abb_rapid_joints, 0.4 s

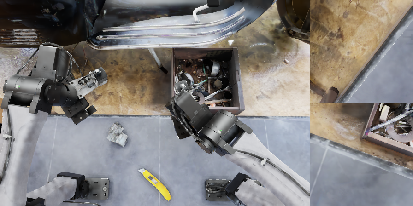R joints 47 74 71 -66 13 24, 217 -88 197, 39 11 -91, 34 -94 4, 55. L joints -8 77 84 -80 4 47, 266 224 230, 26 -9 -96, -80 -57 -17, 92. Camera 50 -4 881, 30 2 -96, 1 -100 -1
T_ROB_R: MoveAbsJ [47.0,73.9,71.3,-65.8,13.2,23.9], vmax, fine, tool0;
T_ROB_R: g_MoveTo 54.7;
T_ROB_L: MoveAbsJ [-8.3,77.2,83.9,-79.8,3.8,46.9], vmax, fine, tool0;
T_ROB_L: g_MoveTo 92.0;

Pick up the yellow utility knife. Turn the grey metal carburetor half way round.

T_ROB_R: MoveAbsJ [75.6,71.0,57.7,-55.1,25.6,45.6], vmax, fine, tool0;
T_ROB_R: g_MoveTo 53.6;
T_ROB_L: MoveAbsJ [-19.3,78.4,75.5,-77.3,1.9,67.7], vmax, fine, tool0;
